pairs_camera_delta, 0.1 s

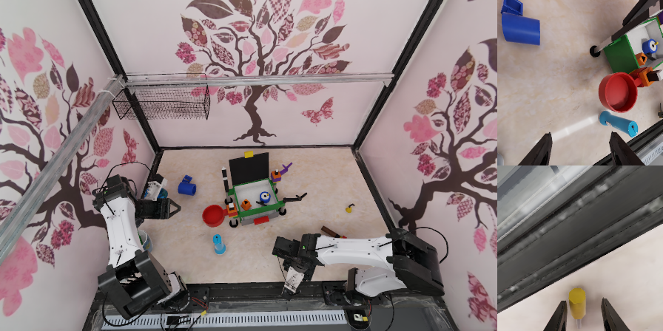R 175 396 793, 0 64 77, -86 -39 32, 36. L -280 157 763, 46 19 87, 89 -10 -45, 55. Camera 888, -1 -64 -77

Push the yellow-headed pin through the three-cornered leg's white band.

R: position x=+5 y=+7 z=+4 rotation rx=-0.7 ry=+0.8 rz=-0.7 grip=+1 | L: position x=+0 y=+0 z=+0 rotation rx=+0.0 ry=+0.0 rz=+0.1 grip=-1
